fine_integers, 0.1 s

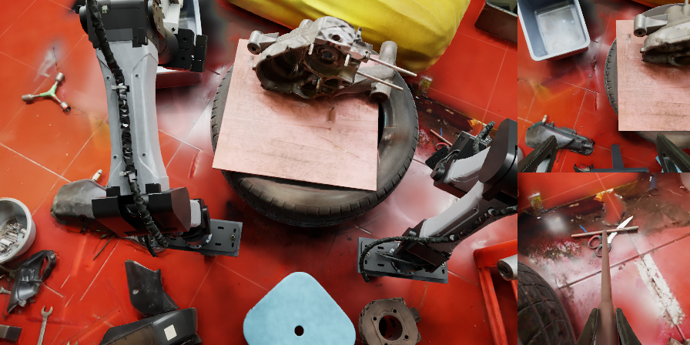R 293 -403 177, 52 -41 -75, -67 -74 -6, 18. L 279 290 534, 50 -1 -87, -1 -100 0, 93. Camera -142 80 1066, 36 4 -93, 12 -99 0
29254,-40347,17707,25633,-10196,10034,1790,27925,28953,53364,30299,-206,8043,9320

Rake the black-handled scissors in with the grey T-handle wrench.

25978,-38788,15011,26637,-10084,7569,483,27918,28949,53366,30297,-204,8041,9320
